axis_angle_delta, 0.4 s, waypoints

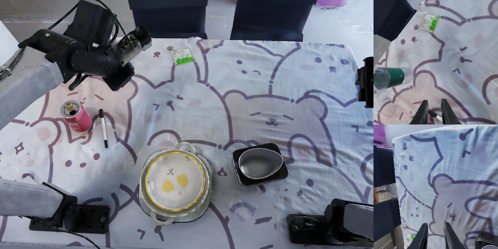R 287 -368 213, 45 -11 -89, -89 -6 -45, 23. L 340 191 191, 52 -20 -83, -70 -66 -28, 19. Camera -85 6 720, 46 4 -89, 5 -100 -2

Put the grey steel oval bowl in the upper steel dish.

done
